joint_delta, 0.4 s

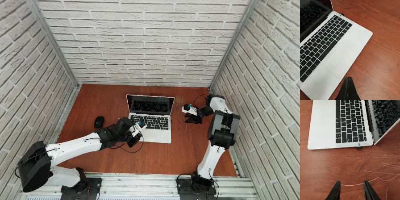R joints -16 115 88 -72 -41 -102, 366 -294 94, 7 66 -75, 99 -12 -1, 35. L joints -49 79 47 -14 6 6, 231 4 123, 36 -60 -71, -85 -53 1, 0. Camera -122 -45 882, 63 -1 -78, 1 -100 2

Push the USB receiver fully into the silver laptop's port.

done
